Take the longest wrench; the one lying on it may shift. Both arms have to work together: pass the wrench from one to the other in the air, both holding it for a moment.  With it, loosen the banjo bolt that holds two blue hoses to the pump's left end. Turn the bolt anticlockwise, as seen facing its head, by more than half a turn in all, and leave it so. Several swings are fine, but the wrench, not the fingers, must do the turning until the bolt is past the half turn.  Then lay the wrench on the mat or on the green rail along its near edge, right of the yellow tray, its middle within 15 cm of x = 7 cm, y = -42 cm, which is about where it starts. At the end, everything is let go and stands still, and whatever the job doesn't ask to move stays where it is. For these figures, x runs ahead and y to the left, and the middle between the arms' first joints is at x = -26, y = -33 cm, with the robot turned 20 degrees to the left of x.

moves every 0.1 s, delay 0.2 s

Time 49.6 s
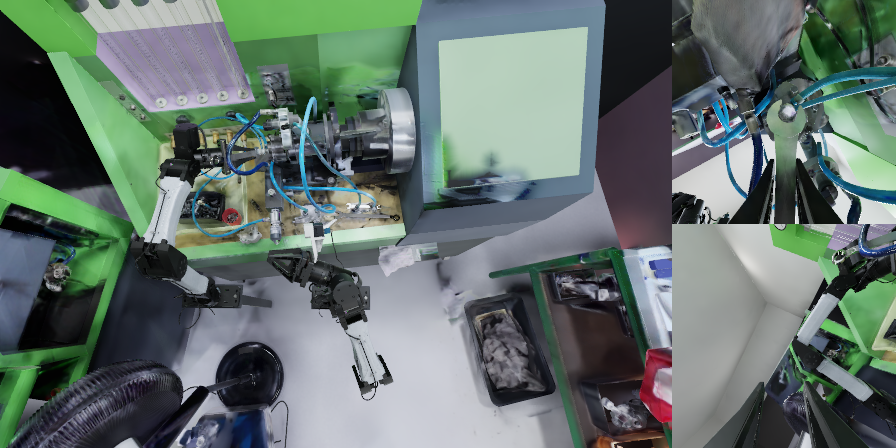C575 R461701283408472526485590541042 L439741369589535529491451587022

L492493488509498498490
L488493487508498499490
L485494484510498499490
L485498481515498499490
L483501480518497499490
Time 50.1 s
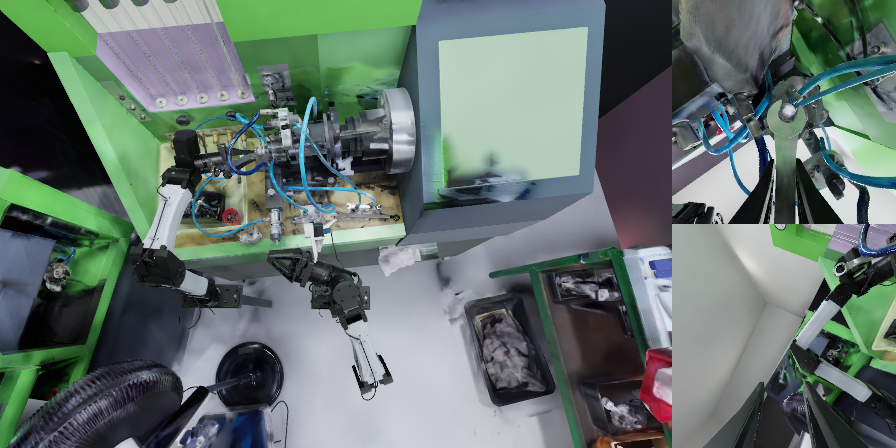C575 R461701283408472526485590541042 L439742367589530534491438578022

L486507486522497499490
L489512496525497500490
L490513503527496500490
L490509504530495500490
L490504504532495501490
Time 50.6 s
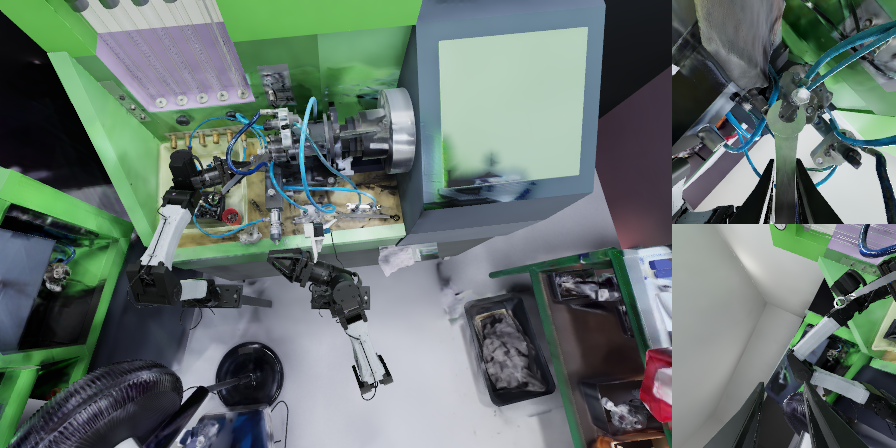C575 R461701283408472526485590541042 L436746359590520539490423563022

L491500505534495502490
L491499506534495503490
L491502506534495503490
L492506508533494503490
L494512510531494503490
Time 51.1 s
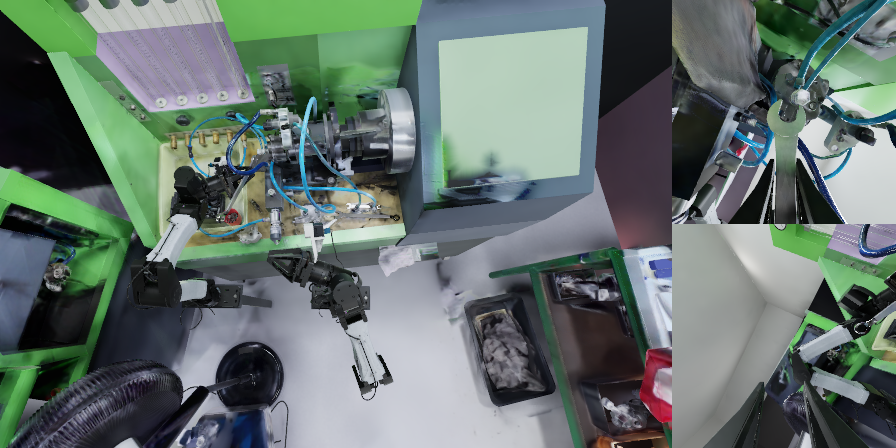C575 R461701283408472526485590541042 L436749357590506543491406533022

L493509510523494502490
L493507509521493502490
L493504508521493502490
L494508508520493502490
L495512509518494501490
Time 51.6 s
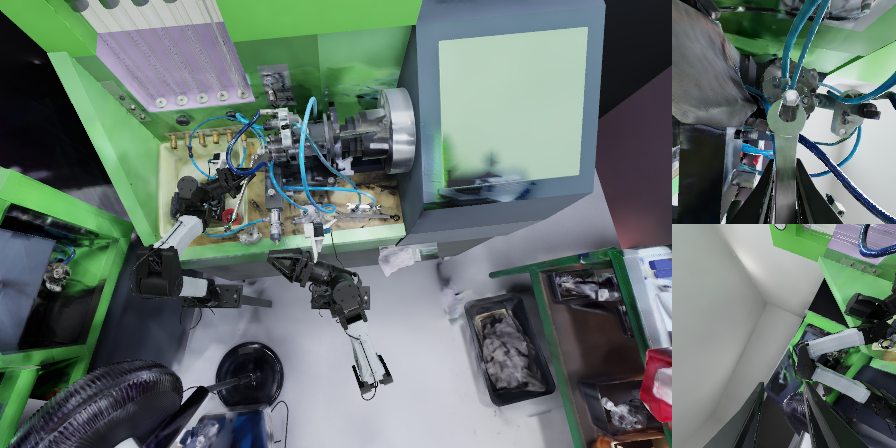C575 R461701283408472526485590541042 L437752358590495543494400502022

L495512509519494501490
L495510509520493501490
L494506506515493501490
L493502505510493500490
L492500505506493499490
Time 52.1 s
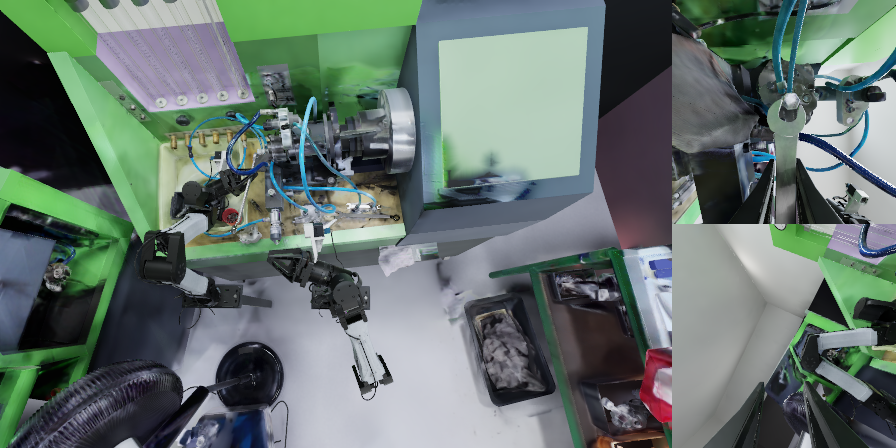C575 R461701283408472526485590541042 L438756360591490541496401485022

L492500505505493499490
L492500505505493499490
L492500505505493499490
L492499506504494499490
L493500507502494499490
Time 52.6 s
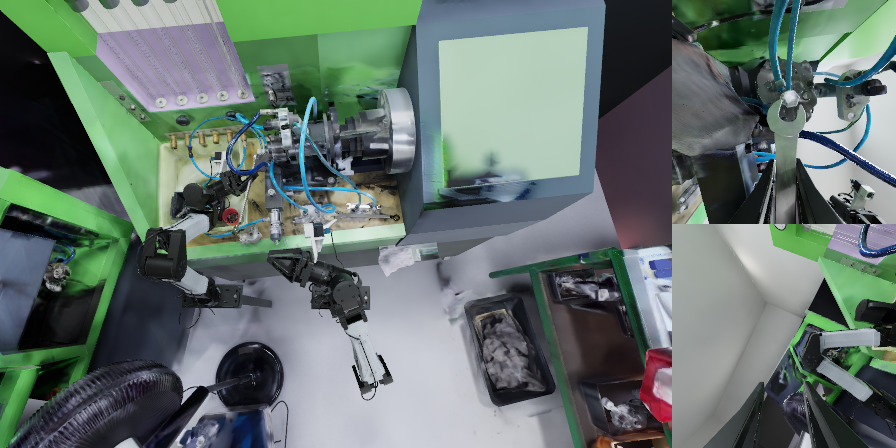C575 R461701283408472526485590541042 L437756359590489541496402481022

L495499507501495499490
L495499507500495499490
L497499505
L499502502
L500504500497501500490
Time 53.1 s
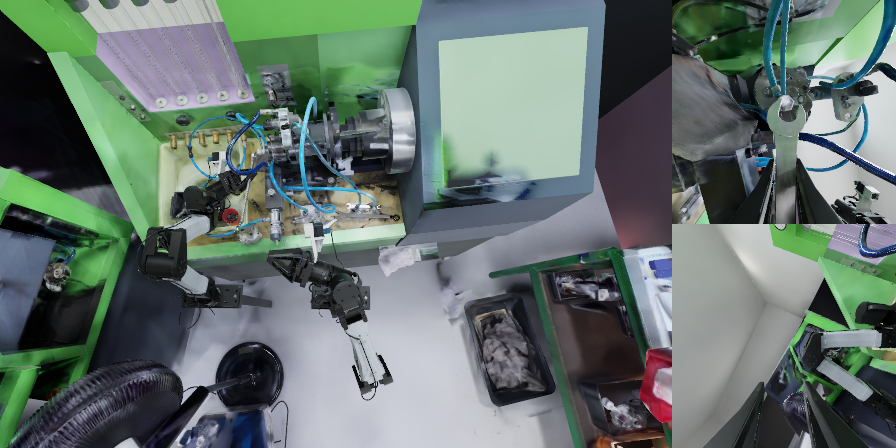C575 R461701283408472526485590541042 L436755361588486546496403477022

L501504499497502501490
L501504499497502501490
L501504499497502501490
L501503498497502501490
L501502498498502500490
